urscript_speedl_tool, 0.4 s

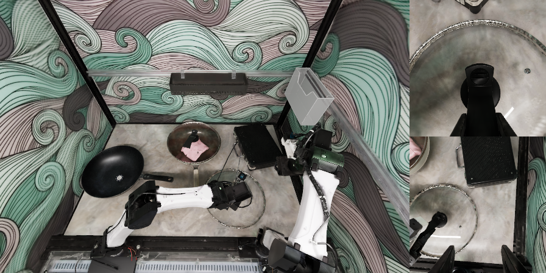R 298 584 354, -3 87 49, 100 0 6, 54. L 124 790 328, 31 83 46, 79 4 -61, 31. Camera 880, -1 76 65, 100 1 0

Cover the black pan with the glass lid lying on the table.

speedl(in_tool([0.000, 0.000, 0.000, 0.00, 0.00, 0.00]), a=5) # right
rq_move(105) # right
speedl(in_tool([0.001, 0.001, 0.000, 0.01, 0.00, 0.00]), a=5) # left
rq_move(255) # left
